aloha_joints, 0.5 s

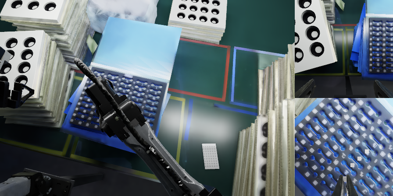R joints 53 121 120 -62 3 7, 313 92 334, 32 32 -89, 71 -71 0, 7. L joints 13 77 99 -84 7 12, 275 354 455, 47 -2 -88, -1 -100 2, 93. Camera 152 -64 943, 35 8 -93, 22 -97 0
[0.228, 1.349, 1.726, -1.474, 0.123, 0.206, 1.00, 0.927, 2.104, 2.086, -1.089, 0.056, 0.127, 0.08]

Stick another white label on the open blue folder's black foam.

[0.228, 1.349, 1.726, -1.474, 0.123, 0.206, 1.00, 0.926, 2.100, 2.063, -1.082, 0.060, 0.125, 0.03]
